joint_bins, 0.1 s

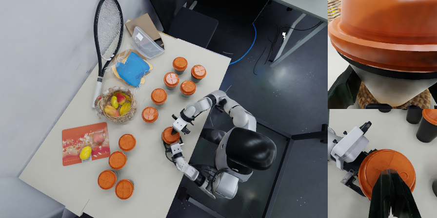R joints -53 -40 23 -27 47 66 27, 271 17 118, 24 78 -57, 95 -30 -1, 0. L joints -4 16 -9 -18 -6 14 -32, 280 22 42, 68 -71 -18, -72 -69 -1, 70. Camera 277 126 955, 11 -24 -96, -91 -41 0

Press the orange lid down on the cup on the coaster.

132 126 130 129 126 122 130 0 128 128 128 128 128 128 128 186
